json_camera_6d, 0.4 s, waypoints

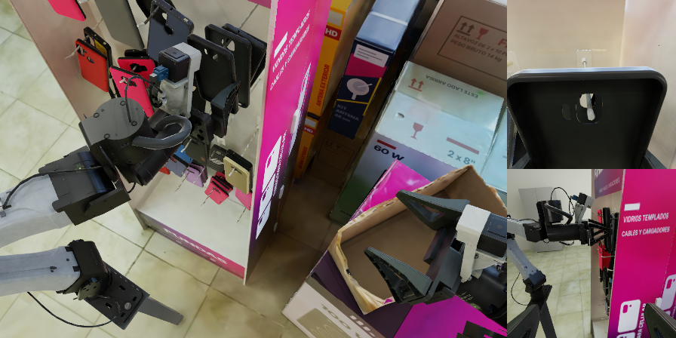R 173 70 477, -81 -55 21, 58 -70 41, 92. L -59 -139 572, 55 -75 37, 84 50 -23, 74. Camera 809, 0 -44 -90
{"right": {"position": [0.173, 0.070, 0.477], "rotation": [0.079, -0.453, -0.888, 0.585, -0.700, 0.409], "gripper": 0.092}, "left": {"position": [-0.059, -0.139, 0.572], "rotation": [0.017, -0.438, -0.899, 0.835, 0.501, -0.228], "gripper": 0.074}}

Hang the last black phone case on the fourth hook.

{"right": {"position": [0.173, 0.069, 0.477], "rotation": [0.082, -0.450, -0.889, 0.595, -0.694, 0.406], "gripper": 0.092}, "left": {"position": [-0.052, -0.147, 0.584], "rotation": [0.012, -0.441, -0.898, 0.835, 0.499, -0.233], "gripper": 0.060}}
